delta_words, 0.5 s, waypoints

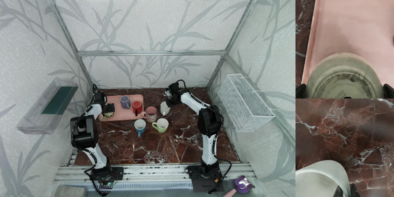R 175 795 600, -17 92 35, 94 5 34, 8. L -333 811 561, -9 86 50, 98 -2 20, 95. Camera 889, 0 77 64, 100 0 0

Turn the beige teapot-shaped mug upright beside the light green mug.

R left 1 up 23 near 3 tipleft 1 open 16 L down 2 tipaway 0 close 41
